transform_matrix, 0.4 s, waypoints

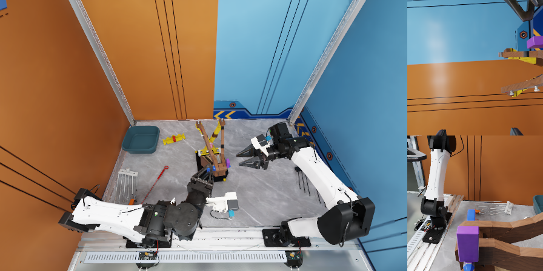R 219 -86 315, -14 98 -15, 99 14 -1, 38. L 127 40 393, 93 -38 -2, 0 5 -100, 48. Camera -129 51 876, 64 1 -76, 0 -100 -1
right matrix: -0.012 0.990 -0.140 0.219 0.148 0.140 0.979 -0.086 0.989 -0.009 -0.148 0.315; gripper: 0.038
left matrix: -0.379 0.000 0.925 0.127 -0.924 0.051 -0.379 0.040 -0.047 -0.999 -0.020 0.393; gripper: 0.048

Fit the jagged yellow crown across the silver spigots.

right matrix: -0.003 0.989 -0.145 0.218 0.137 0.144 0.980 -0.096 0.991 -0.017 -0.136 0.320
left matrix: -0.324 -0.067 0.944 0.144 -0.940 -0.091 -0.329 0.052 0.108 -0.994 -0.034 0.442
